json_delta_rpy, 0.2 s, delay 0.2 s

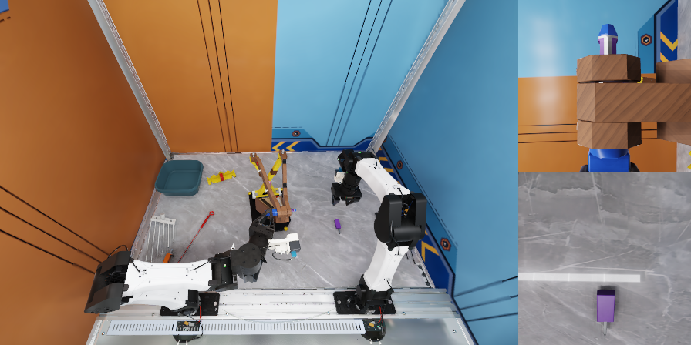R 346 -282 107, -6 1 -100, -1 -100 -1, 53. L 198 27 282, 94 -34 -2, -1 3 -100, 22. Camera -129 51 876, 64 1 -76, 0 -100 -1

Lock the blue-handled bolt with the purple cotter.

{"right": {"position": {"x": -0.4, "y": -0.2, "z": -0.3}, "rotation": {"roll": -0.1, "pitch": 0.2, "yaw": -0.2}}, "left": {"grip": 0.00}}
